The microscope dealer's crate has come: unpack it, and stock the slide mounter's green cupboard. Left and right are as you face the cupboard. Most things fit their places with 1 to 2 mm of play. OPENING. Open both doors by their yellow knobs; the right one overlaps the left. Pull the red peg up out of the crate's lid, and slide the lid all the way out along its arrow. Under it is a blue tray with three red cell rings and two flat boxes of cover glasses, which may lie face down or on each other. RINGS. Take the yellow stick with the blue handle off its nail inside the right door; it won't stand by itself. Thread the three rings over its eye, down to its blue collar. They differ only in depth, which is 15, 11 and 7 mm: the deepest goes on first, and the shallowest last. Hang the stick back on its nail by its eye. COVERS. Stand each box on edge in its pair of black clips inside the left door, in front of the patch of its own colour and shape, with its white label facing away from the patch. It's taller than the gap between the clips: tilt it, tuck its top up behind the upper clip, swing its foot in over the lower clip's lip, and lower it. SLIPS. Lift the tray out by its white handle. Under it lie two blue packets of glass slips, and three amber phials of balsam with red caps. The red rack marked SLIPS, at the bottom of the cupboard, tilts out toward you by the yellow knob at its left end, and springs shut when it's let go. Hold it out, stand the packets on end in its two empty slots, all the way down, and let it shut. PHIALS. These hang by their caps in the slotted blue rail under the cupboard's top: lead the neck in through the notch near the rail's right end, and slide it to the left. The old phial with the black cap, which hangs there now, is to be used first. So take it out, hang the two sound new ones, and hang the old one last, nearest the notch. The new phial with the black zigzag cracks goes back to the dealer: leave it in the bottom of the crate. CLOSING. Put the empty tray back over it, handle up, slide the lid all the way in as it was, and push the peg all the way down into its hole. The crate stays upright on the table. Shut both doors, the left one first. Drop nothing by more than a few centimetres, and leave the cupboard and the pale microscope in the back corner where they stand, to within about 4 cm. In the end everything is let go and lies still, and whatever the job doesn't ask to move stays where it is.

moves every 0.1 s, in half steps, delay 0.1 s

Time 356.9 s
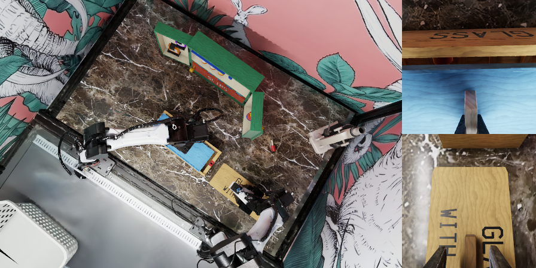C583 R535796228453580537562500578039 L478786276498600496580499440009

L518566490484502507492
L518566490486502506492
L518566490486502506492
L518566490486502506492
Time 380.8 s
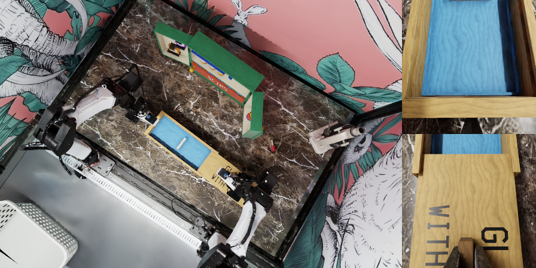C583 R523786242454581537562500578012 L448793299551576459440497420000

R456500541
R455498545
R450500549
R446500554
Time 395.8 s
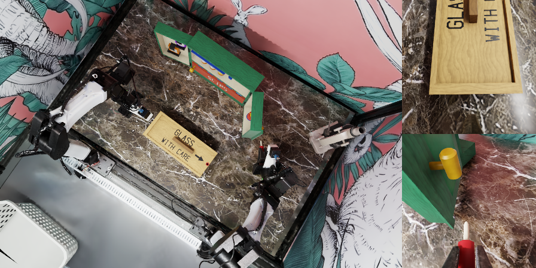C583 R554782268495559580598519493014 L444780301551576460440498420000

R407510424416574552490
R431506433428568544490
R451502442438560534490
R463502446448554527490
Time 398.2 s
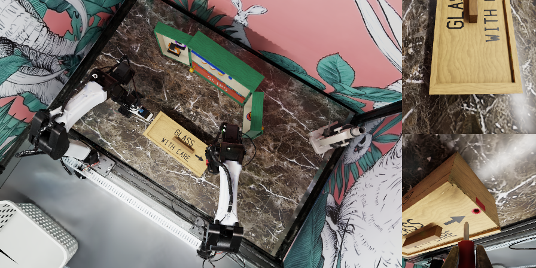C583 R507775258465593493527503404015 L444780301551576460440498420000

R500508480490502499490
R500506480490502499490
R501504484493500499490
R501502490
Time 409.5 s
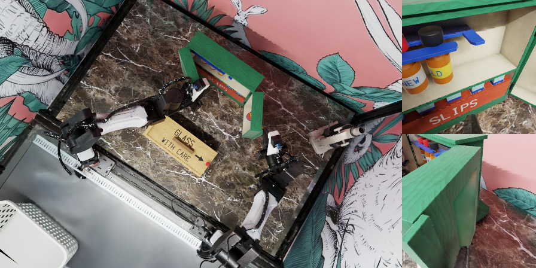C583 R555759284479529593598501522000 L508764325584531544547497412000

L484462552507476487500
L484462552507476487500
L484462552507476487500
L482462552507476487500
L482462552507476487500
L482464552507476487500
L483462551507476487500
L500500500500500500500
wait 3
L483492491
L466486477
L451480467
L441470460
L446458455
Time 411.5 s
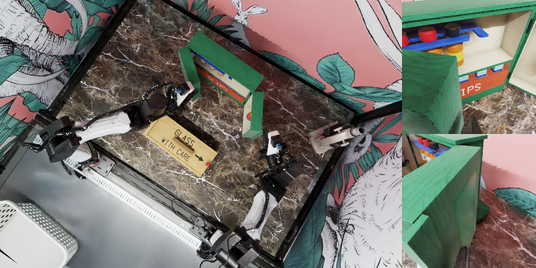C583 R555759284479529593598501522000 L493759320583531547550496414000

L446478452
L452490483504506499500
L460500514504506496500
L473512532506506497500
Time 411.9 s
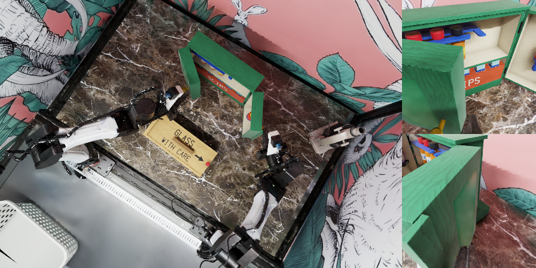C583 R555759284479529593598501522000 L484756318582530548552496414000

L484510533507510496500
L500502517508514494500
L507502499508516494500
L507500493508516494500
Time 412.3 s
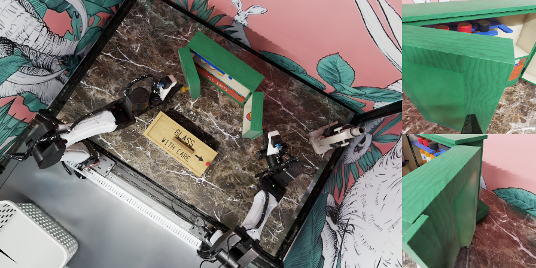C583 R555759284479529593598501522000 L480758327581529550554495416000

L508500492510514496500
L507500496508512497500
L507502496508512497500
L506500494508512497500
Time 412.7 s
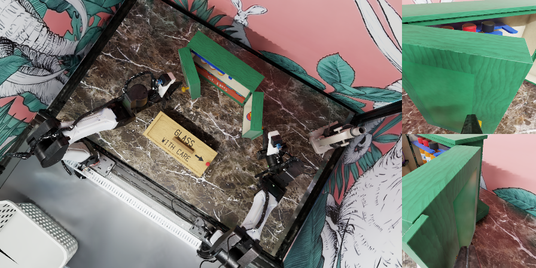C583 R555759284479529593598501522000 L480759329582528549552495415000

L506498494508512497500
L506498494508512497500
L507500490508512497500
L510498484507512499500
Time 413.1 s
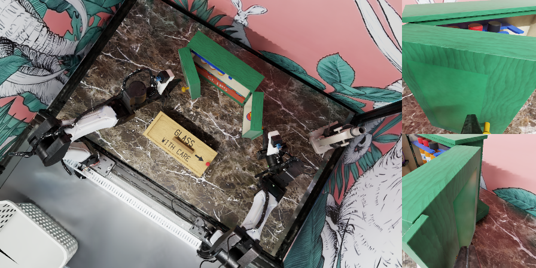C583 R555759284479529593598501522000 L479759332583527549552495415000

L511496480507512499500
L511496477507512499500
L511496480507510499500
L510496482507510499500
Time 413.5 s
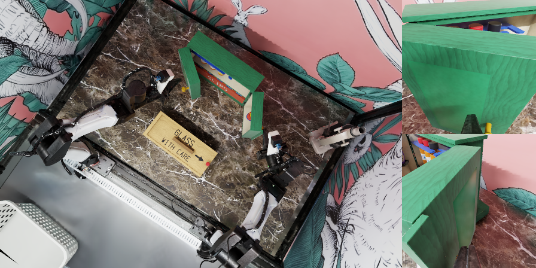C583 R555759284479529593598501522000 L479759332584526548551495414000

L509498483506508500500
L506500486503506500500
L504500490
L504498493
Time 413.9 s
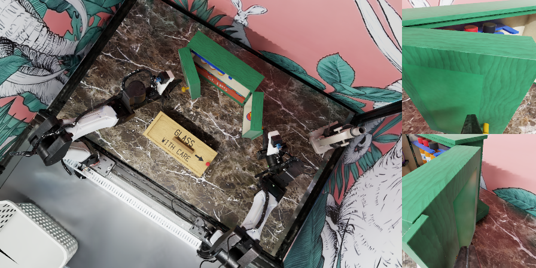C583 R555759284479529593598501522000 L479759331585525547549497413000

L501498496
hold
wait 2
L516498504
L531498509
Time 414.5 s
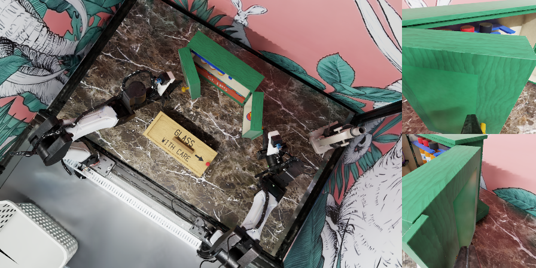C583 R555759284479529593598501522000 L480759330585525546548497412000

L545498511
L549490516501494499500
L548484517501490496500
L544484518501486496500
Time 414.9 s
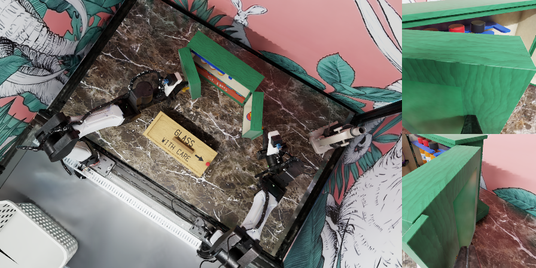C583 R555759284479529593598501522000 L487761329586526544546498411000

L541486521501484496500
L538486524499482496500
L534486525499482496500
L530486527499484496500
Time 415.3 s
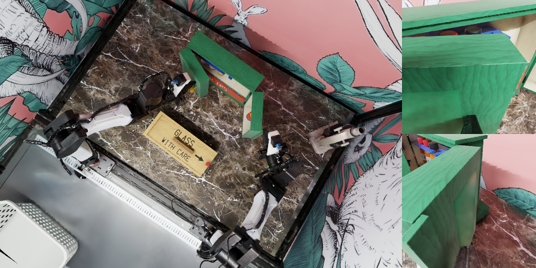C583 R555759284479529593598501522000 L493760330584525547549499413000

L518490524499486496500
L516492524497486497500
L516494521497488497500
L518492521497488497500
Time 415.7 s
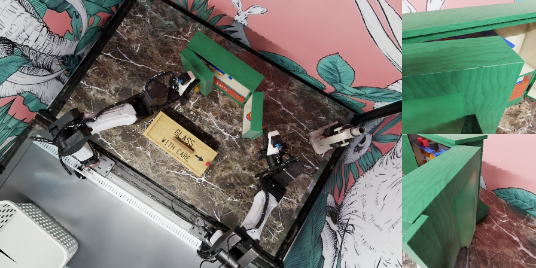C583 R555759284479529593598501522000 L497760332583524551553499415000

L511494520499490499500
L511494520497490500500
L513496521497490500500
L516498524497490500500
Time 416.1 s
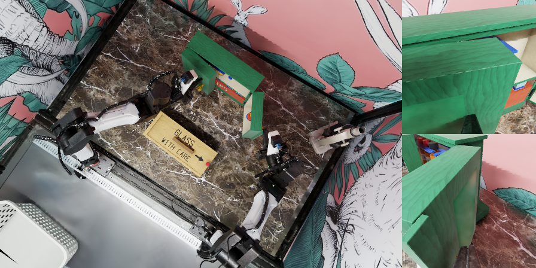C583 R555759284479529593598501522000 L499759333582524552554499416000

L511500520497492500500
L506500517497492500500
L501502516497492500500
L500502514497492500500
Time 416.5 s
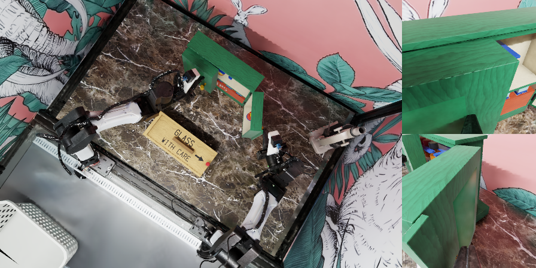C583 R555759284479529593598501522000 L500759334582523553555499416000

L501500513497494500500
L501500513497494500500
L500500511497494500500
L499502510
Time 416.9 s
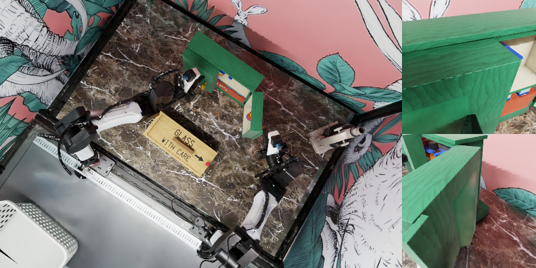C583 R555759284479529593598501522000 L501759335581524554556498417000

L499502507
L499502504
hold
hold
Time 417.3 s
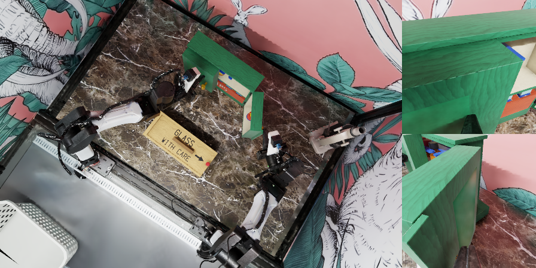C583 R555759284479529593598501522000 L501759335580524555557498418000

hold
R483500503 L484496490
R466500506501502501500 L468492479
R448500501501508501500 L438488474
R432504500500512503500 L414478473
R453504499499514504500 L428470482
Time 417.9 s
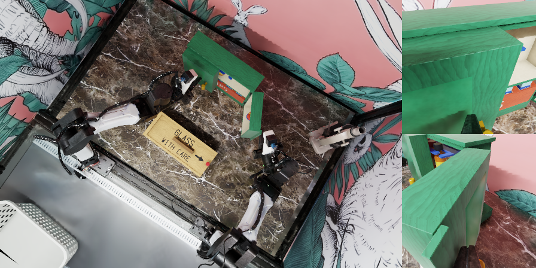C583 R550758284480529594598500521000 L496760333579526555558498418000

R463502506499516504500 L428468490
R467506510499518504500 L425480490
R462510510499518504500 L419492487499506501500
R458508514500518506500 L417484487500508500500
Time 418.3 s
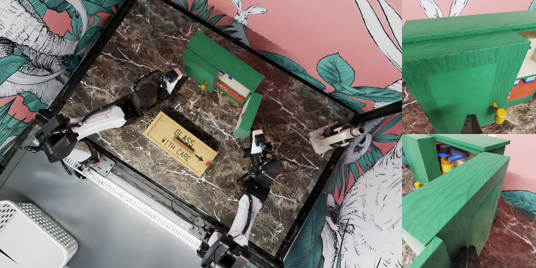C583 R540758285485529595599499516000 L482756334577525558561497421000

R462506518500522506500 L417482484503510500500
R467506518500522506500 L421490480501510501500
R470504521501522504500 L419494479503512503500
R472504523501524504500 L421496477501512504500
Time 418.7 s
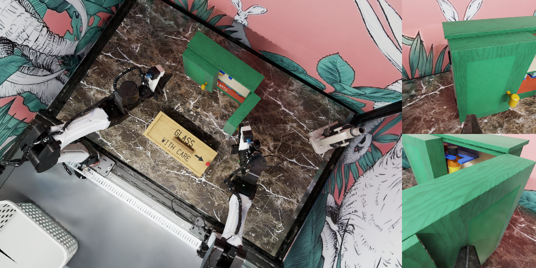C583 R532758289491529595600500509000 L469752335577523559562496421000

R475504523500524503500 L424498477501512504500
R469506528500526503500 L453502476501514504500
R465506535501528504500 L482510473501514504500
R465506547501530504500 L499518473500514506500
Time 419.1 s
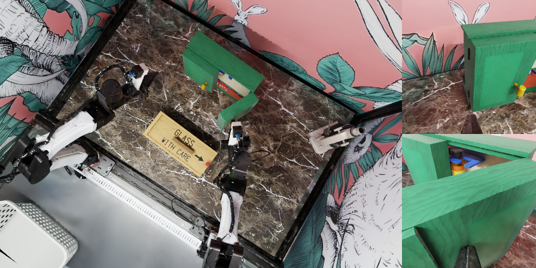C583 R525758292498529596600500502000 L459749335577522560562496421000

R470504555501530504500 L500518477500512506500
R483500559501532504500 L499512479501510504500
R490498558503532503500 L499510482503508503500
R497500557503530503500 L497506486501506501500
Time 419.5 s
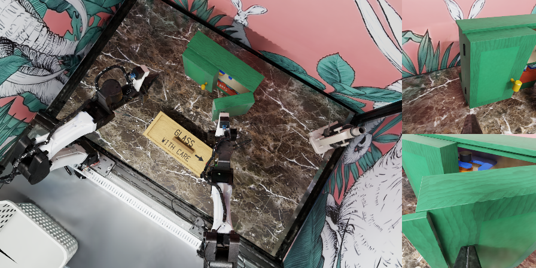C583 R516758302508529595600500492000 L459751333579525556559496419000

R500504554501528504500 L499498490
R504506550501526504500 L500494494
R504508547500524503500
R507512541500522503500
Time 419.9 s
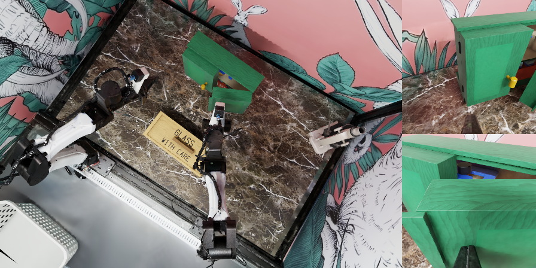C583 R514757310517527595598501482000 L459751332580524555557497418000

R507514538497520503500
R508516537497520503500
R510516535497518503500
R510518524497514503500
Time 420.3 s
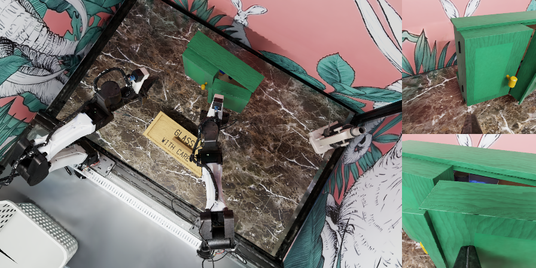C583 R514756316523527594597501476000 L459751332580524555557497418000

R508520520496512501500
R508520517496512501500
R507522521496512501500
R508522520497510503500
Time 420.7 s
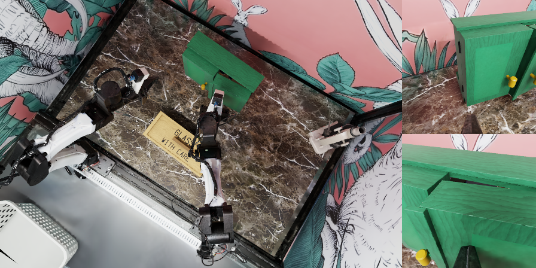C583 R514756319527527593596501472000 L459751332580524555557497418000

R511522520497510503500
R513522518496510501500
R513522516496508501500
R511522508496508501500
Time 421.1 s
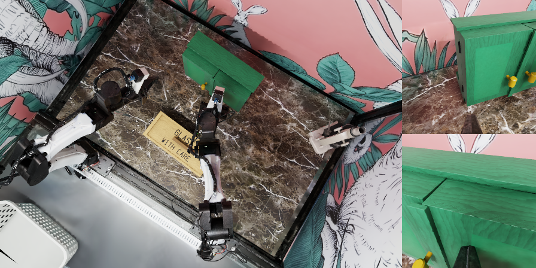C583 R515756322529526592595501470000 L459751332580524555557497418000

R508522506496506501500
R507522504496506501500
R507524504496506501500
R507524504497506503500
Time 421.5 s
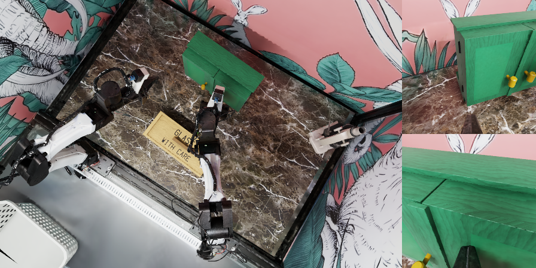C583 R515756322530527592595501469000 L459751332580524555557497418000

R507520504497504503500
R506518503
R504510501
R506508500
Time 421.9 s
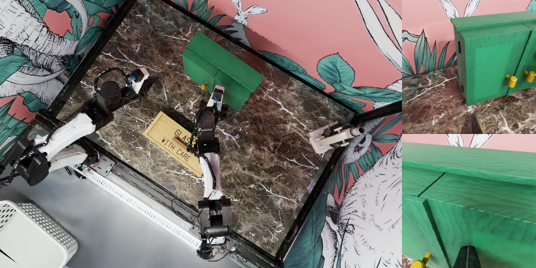C583 R515757322530528591595502468000 L459751332580524555557497418000

R506508500
R506508500
R504508501
R504506501
R506506500
R506504500
R506504500
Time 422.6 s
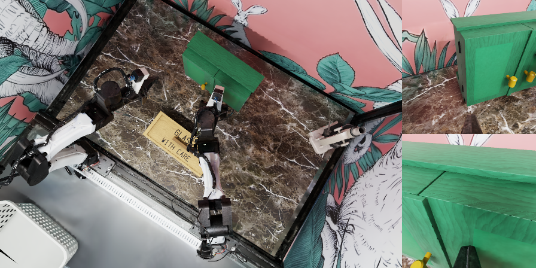C583 R515758322530528591595502468000 L459751332580524555557497418000

R506504500
R506504500
R506504500
R506504500
R506504500
R497498483
R490494465 L501500501
R489490438497500500511 L501500501501500501520
R486474418500498500511 L501500501501502501520
R490444408507498501533 L501500501500500500534
R490430414513496501525 L501500501500500500521
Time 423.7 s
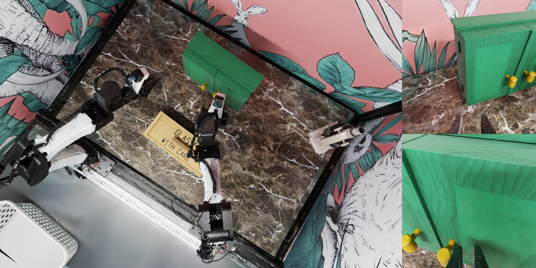C583 R516761313533532589594499465022 L459751332580524555557497418029

R490444422510496501513 L500500503500500500511
R487464445506496500500
R487474453503494500525 L501498501500500500520
R487478456503494500525 L500498500500500500520
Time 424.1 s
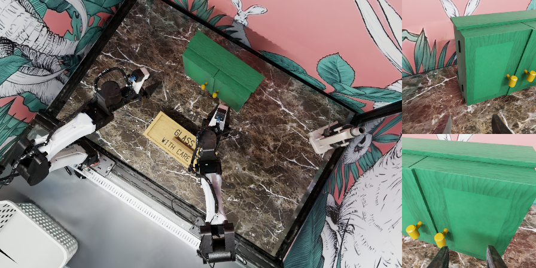C583 R517756305534530589593501464040 L459752332580525555557497418044

R486478452503494500513 L500496500501500499510
R486472458504494501500 L500498500
R486474463504494501500
R486478466503494500500
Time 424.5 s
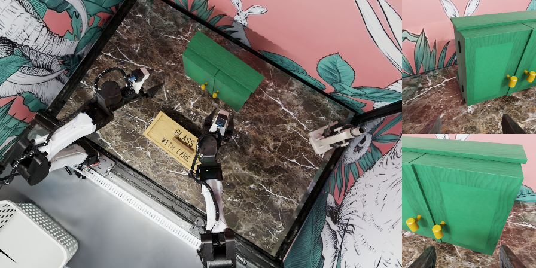C583 R518755300534530589593501464059 L459751332580524555557497418059

R486482466503494500500
R486482466503494500500
R487480467503494500500
R486480475503494500500
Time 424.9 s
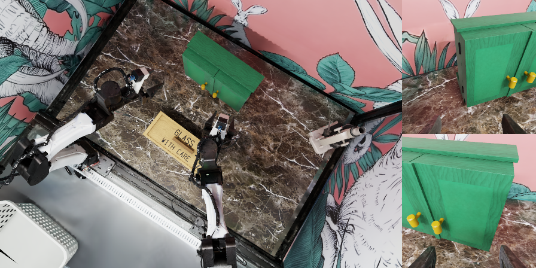C583 R518754296534530589593501464059 L459751332580524555557497418059

R484482479503494500500
R486484483503494500500
R486486483503494500500
R486484483503494500500
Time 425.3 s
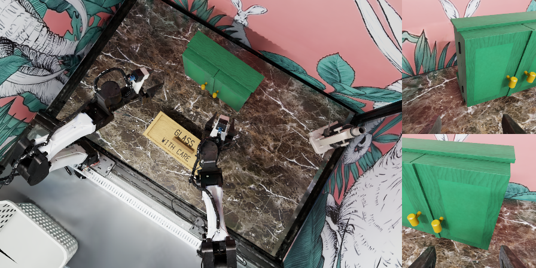C583 R518754296534530589593501464059 L459751332580524555557497418059

R486484483503494500500
R486484489503494500500
R486490494503494500500
R490502499
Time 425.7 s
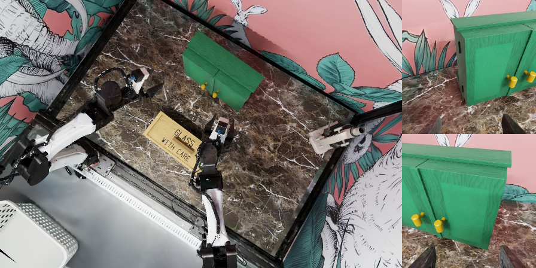C583 R517752294533528590594502465059 L459751332580524555557497418059

R494506500
hold
R497498503
hold
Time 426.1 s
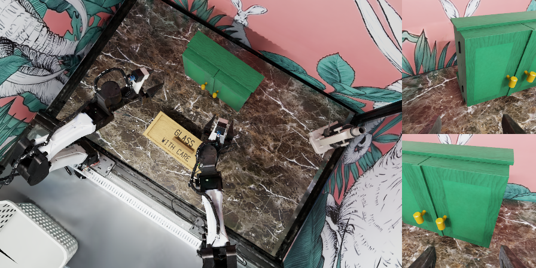C583 R517752293532529590594501466059 L459751332580524555557497418059

hold
hold
hold
hold
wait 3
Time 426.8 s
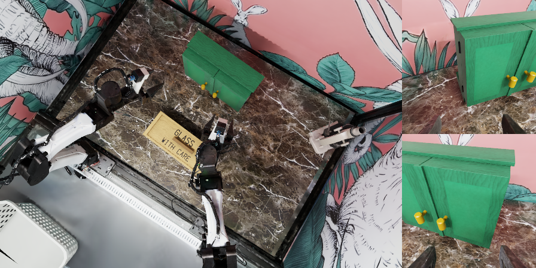C583 R517752294532528590594501466059 L459751332580524555557497418059

hold
hold
hold
hold
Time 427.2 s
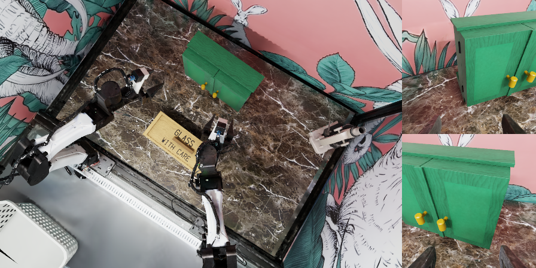C583 R517752294532528590594502466059 L459751332580524555557497418059

hold
hold
hold
hold
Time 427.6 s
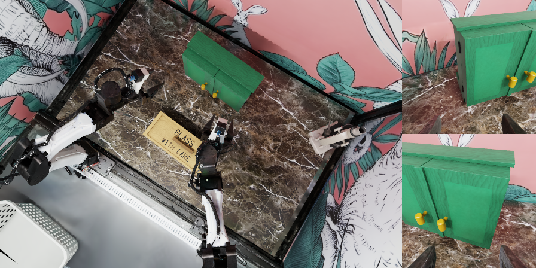C583 R517752294532528590594502466059 L459751332580524555557497418059

hold
hold
hold
hold
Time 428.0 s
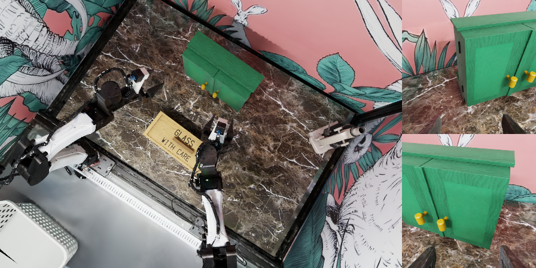C583 R517752294532528590594502466059 L459751332580524555557497418059

done
